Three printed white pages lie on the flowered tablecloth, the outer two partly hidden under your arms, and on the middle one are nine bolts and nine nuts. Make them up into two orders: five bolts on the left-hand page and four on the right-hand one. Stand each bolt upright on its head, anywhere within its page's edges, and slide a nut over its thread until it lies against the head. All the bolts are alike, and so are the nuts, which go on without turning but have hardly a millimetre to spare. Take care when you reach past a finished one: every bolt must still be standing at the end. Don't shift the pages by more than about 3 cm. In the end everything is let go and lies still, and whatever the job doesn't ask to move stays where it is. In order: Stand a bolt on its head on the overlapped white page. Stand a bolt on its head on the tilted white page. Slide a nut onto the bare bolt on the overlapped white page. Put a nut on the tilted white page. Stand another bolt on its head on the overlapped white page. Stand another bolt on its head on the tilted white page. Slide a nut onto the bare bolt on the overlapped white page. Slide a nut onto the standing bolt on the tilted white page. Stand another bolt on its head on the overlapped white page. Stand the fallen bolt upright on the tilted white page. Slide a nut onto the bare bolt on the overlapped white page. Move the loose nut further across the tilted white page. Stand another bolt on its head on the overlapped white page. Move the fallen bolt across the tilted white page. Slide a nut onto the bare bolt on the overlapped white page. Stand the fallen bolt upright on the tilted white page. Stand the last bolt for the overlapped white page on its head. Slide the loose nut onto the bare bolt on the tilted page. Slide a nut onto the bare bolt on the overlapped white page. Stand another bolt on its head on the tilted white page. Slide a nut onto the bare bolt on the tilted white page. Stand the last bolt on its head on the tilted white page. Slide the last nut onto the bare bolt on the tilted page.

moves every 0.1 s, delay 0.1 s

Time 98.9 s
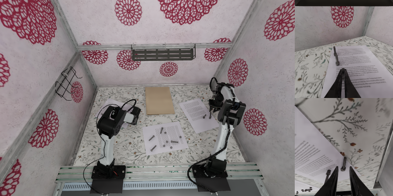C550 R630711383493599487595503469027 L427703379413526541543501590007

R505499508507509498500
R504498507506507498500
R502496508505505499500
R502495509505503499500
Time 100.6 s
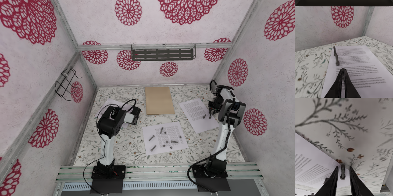C550 R631716383493599488592502461027 L427703379413526541543501590007

R501499503
hold
hold
hold
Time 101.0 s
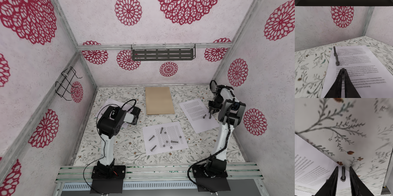C550 R631716384493599490592503461027 L427703379413526541543501590007

R499499498
R499499498
R499499498
R499499498
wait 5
R500500499499500500472
R500500499500500500472
R500500500500500500490
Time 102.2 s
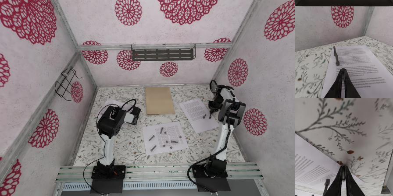C550 R631716384493599490592503461008 L427703379413526541543501590007

R500500500500500500494
R500500500500500500494
R500500500500500500494
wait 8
L500502500499500499520
L500502500500500499520
L500500500500500499515
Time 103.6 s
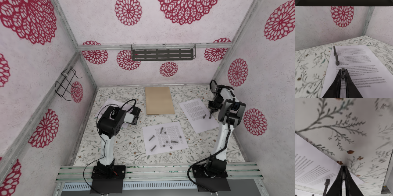C550 R631716384493599490592503461006 L427704379413528541543501590018

L500492500
L500489501503499502500
L500489501503499503500
R500494500 L502484496500499504508
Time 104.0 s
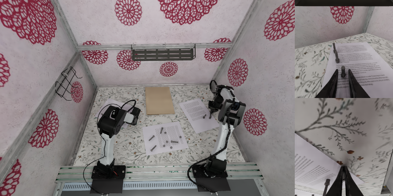C550 R631716384493599490592503461006 L426706378414530541543501590025

R500487500 L504480492497499505508
R505474503503502489494 L522479485487509498505
R510462507506505478494 L540479479478518490500
R513452517516510462494 L557482472471529485500
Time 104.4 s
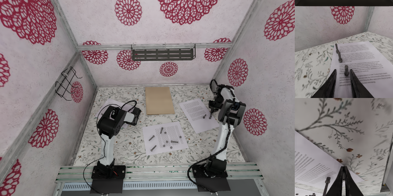C550 R632714383495599489591500459006 L429704376415533540545508589033

R515443529528513449494 L563491467465536485500
R509443534535515447494 L562501462463541488500
R507446538540517448494 L562506461464545490500
R506454539544520453494 L563506461468547491500
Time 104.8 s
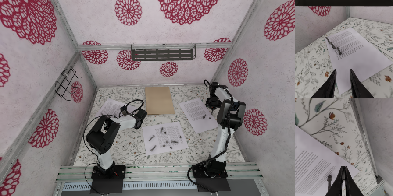C550 R630703385534594503583472451006 L449699368439557554574519564033

R504458538548522456494 L564505462472549492500
R500460537552522460494 L565504463476552492500
R497458536556522463494 L565503463479553492500
R495458535560523467494 L565502464483555492500
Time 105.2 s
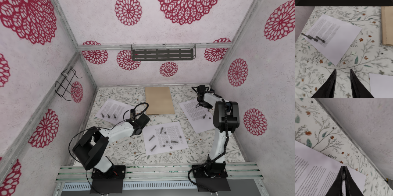C550 R626701391568570523562463431006 L469701357471576558596523518033

R494460532562523470494 L568499466487556491500
R494475526558522475494 L569498466491557489500
R493493517551520479494 L571495466495558487500
R496504508535515485494 L572493466499558485500
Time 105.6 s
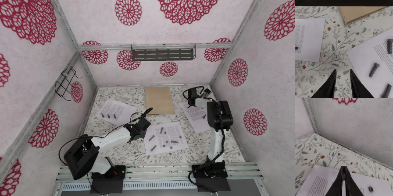C550 R621698400586535537543488411006 L487703345505586550593515465033

R498505502522510490494 L573491467501559484500
R500498500514507493494 L574489467505559482500
R500496499511505495494 L573487467507559479500
R500499498508504495494 L572491466510558478500
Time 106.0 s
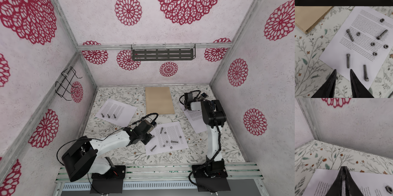C550 R620704401590523536537499407006 L506704333537586535564504423033

R499503498505504496494 L570493465511558477500
R499504497504504496494 L565499467512555476500
R499502497503504496494 L560502470512551475500
R499499498503503496494 L543506479509536481500
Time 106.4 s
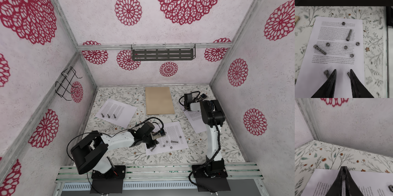C550 R621706401591522535536500407006 L521708322560579513520501402033

R499499499503503496494 L529507485505523486500
R499500499503502496494 L521496491504514488500
R499499499503502497494 L518490494504510489500
R499499499502502497494 L516487496504508490500
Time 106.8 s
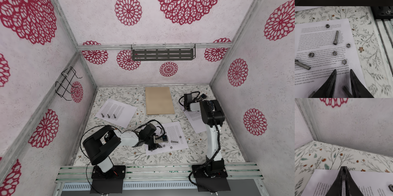C550 R620706401591521535535500406006 L526714317566575502502502400033

R499500498502502497494 L514488496503507491500
R499499499502502498494 L513489495502506492500
L513490495502506492500
L511491495502505494500
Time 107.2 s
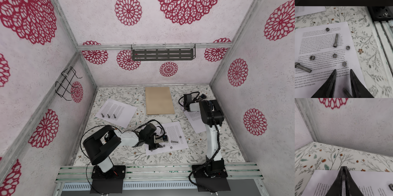C550 R620706401592519534534501406006 L528712317569573502499503400033

L508494497501504496500
L504497499501502498500
L502499500
hold
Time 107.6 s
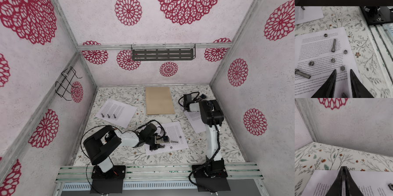C550 R620706401593518533534501406006 L530710316572570500495505400033

hold
hold
hold
L501505501499500501500
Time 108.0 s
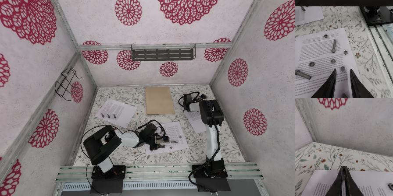C550 R620706401593518533534501406006 L530710316572569500495505400033

L503510502498501502500
L504513502497501503500
L505510503498501503500
L505504504
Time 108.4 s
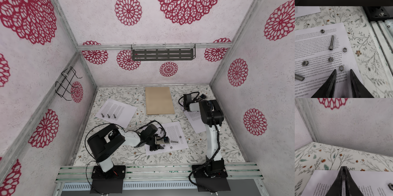C550 R620706401593518533533501406006 L530715315569572497494502400033

L504502503499500501500
L503501502
L502500502
hold
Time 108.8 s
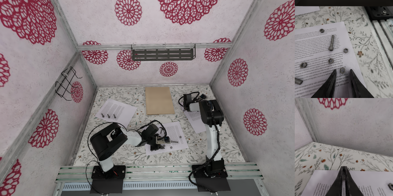C550 R620706401593518533533501406006 L531716316569572497494501400033

hold
hold
R500500500500500500519 L501500501499500500467
R500500500500500500519 L500500501499500501467
R500500500500500500515 L500500500499500501488
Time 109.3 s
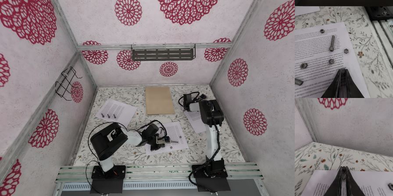C550 R620706401593518533533501406017 L531716316569572497494501400013

L499500500499500501489
L499500500500500500489
L499500500500500500489
R498495498499500499508 L497496499499500501490
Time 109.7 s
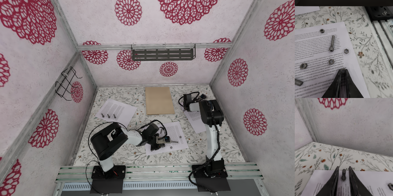C550 R620706401593518533533501406024 L531716316569573496494501400012

R497489495497500499508 L495492497498500502490
R492488490483489509500 L484478500496495506490
R489486486471479519500 L473464504494489509490
R489478482466468525500 L459451522494477510490
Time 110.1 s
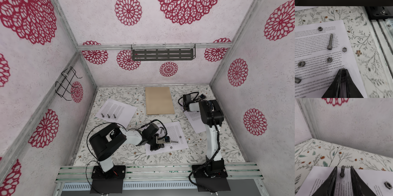C550 R619706399590524535538493408032 L529714315566575494494497400012

R490476480466461527500 L448448539494467511490
R494486473469456525500 L436461550493461511490
R496496469472452524500 L430473552492460511490
R493502468478449521500 L427484552491460511490
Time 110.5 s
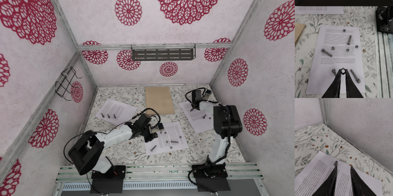C550 R619695393567556549568482429032 L516697330562578511525494403012

R489500471485447520500 L427487553492461510490
R487498474495447517500 L428489554493461509490
R486495475501447516500 L427490555494461508490
R490496477508451512500 L427495554493461508490
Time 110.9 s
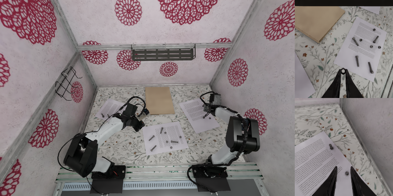C550 R623697381530576558593489466032 L493693350547584527562490422012

R494493481515455510500 L426500554492460508490
R496499486514468507500 L425503552491460507490
R498502493511480504500 L424503551491459507490
R494496502510487501500 L423504550492459507490
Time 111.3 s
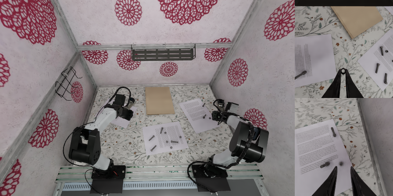C550 R628701372503576564600501493032 L469692370530589535588489454012

R492493506509490501500 L422505549493460506490
R493493506507493501500 L430508539494465505490
R494494504506494501500 L437510530495470505490
R495495504506495501500 L457511513496480504490
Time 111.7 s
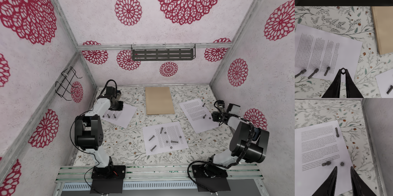C550 R627701373499574567600502500032 L445695387513592537599490490012

R496495504506496501500 L472509502498488503490
R497495503505497501500 L481510494497492504490
R499496502503498500500 L484513490495494506490
R499496501 L485515488494494507490
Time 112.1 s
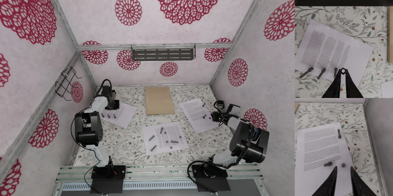C550 R626701374496572569600503503032 L438697390508593536600491501012

R500497500 L485517486493495507490
L487515487494495506490
L489513489495496505490
L490510491496496504490
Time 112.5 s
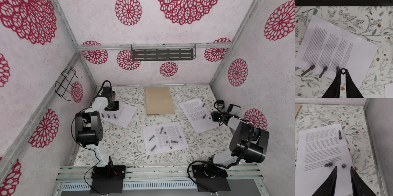C550 R626700374495571570600503505032 L436700388504594533600494503012

L491508492496497503490
L492508492496497503490
L492508492497497503490
L492507493497497503490
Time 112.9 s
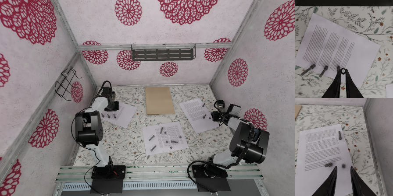C550 R626700374495571571600502505032 L435701387503595532600495504012

L494504496498497502490
L496500500
hold
hold
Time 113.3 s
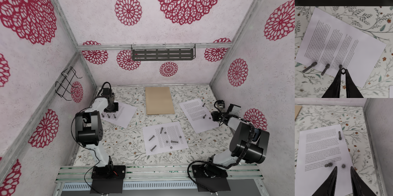C550 R626699374495570571600502505032 L433702386500595530600498506012

hold
hold
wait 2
L501498501
L501498501
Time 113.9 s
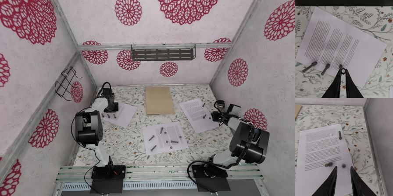C550 R626700374495571570600502504032 L433702385500596530600498507012

L501498501
L501498501
L501498501
L501498501
L500498501
L501498501
L501498501
hold
R506499500500518501500 L498502497499500501490
R513499500500536502500 L496505492497500503490
R509498501501537502500 L495508489496499503490
R504496505504532501500 L494509487495499504490
R503498506505519500500 L495510487495499503490
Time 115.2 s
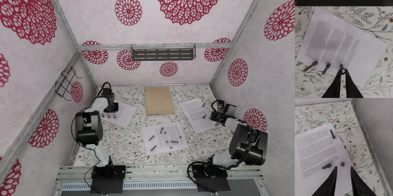C550 R626700372511573567598503480032 L433703385499596529600499507012

R502500506505509499500 L497510487495500502490
R503502507505504499500 L498510488496500502490
R502505509504502499500 L498509489496500501490
R501509509504501499500 L498508490496500501490
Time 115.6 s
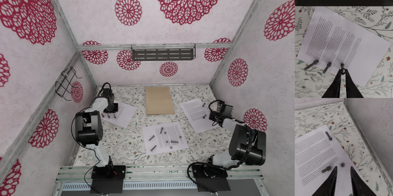C550 R627701372518572567595503470032 L432703384498596527600500508012

R501514509 L498507491497500501490
R500518507 L498507492497500501490
R500518507 L498506493
R500517507 L499503496
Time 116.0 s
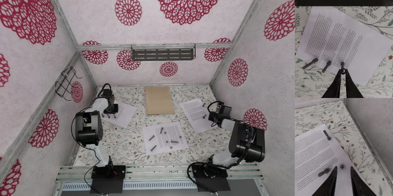C550 R627705372519571568595503470032 L432705382497597525600501508012

R499516507 L499501498
R499516506
R499515505
R498515505
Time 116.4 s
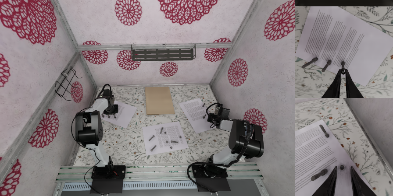C550 R627710372519571568595503470032 L432705381497597524600501508012

R498513505502500500500
R498512504501500500500
R498511503
R498509502
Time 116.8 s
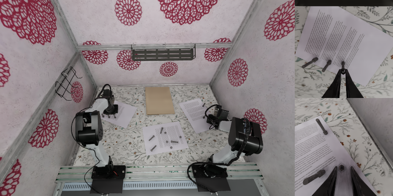C550 R627713372519571568595503470032 L432705381497597524600501508012

R498507503
R498505504
R498504504
R498505504
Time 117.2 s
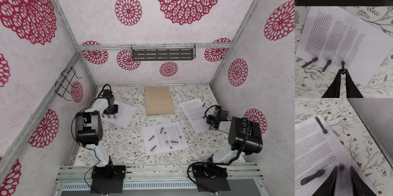C550 R627714372519571568595503470032 L432705381497597524600501508012

R498505503
R498504503
R498502502
hold
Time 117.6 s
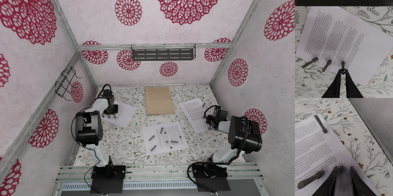C550 R626715372519571568595504470032 L432705381497597524600501508012

hold
hold
hold
hold
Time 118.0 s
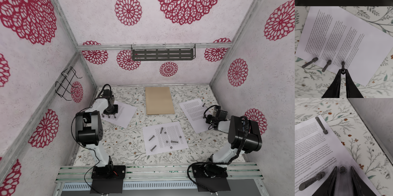C550 R626715373519570569595504470032 L432705381497597524600501508012

R500501499499500500467
R500501499499500500467
R500501499499500500488
R500501499499500500488
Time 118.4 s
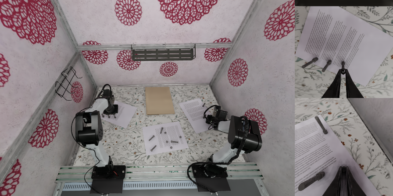C550 R626715373519570569595504470012 L432705381497597524600501508012

R500501499499500500488
R500498500 L500501497499500500490
R500496500 L501501495498500500490
R499491500 L501502493497500500490
R500487501 L501501494
R500482501 L501500495
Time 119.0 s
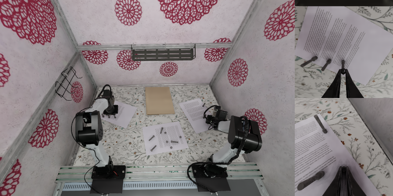C550 R626716372519571568595503470012 L432706380497597522600501508012

R501477502 L500499497
R502472505 L500498499
R502470506 L500498499
R502470506 L500498499
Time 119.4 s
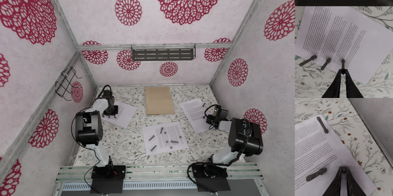C550 R626712371519572566595503470012 L432707379497598521600502508012

R502470504 L500498499
R501469504 L500498499
R501467504
R501473504
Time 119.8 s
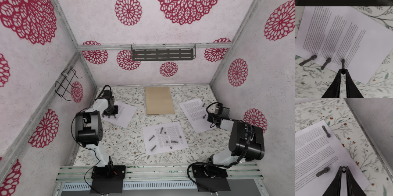C550 R626706372519572567595503470012 L432707379497598521600502508012

R501480503
R501486502
R501488503
R502486504
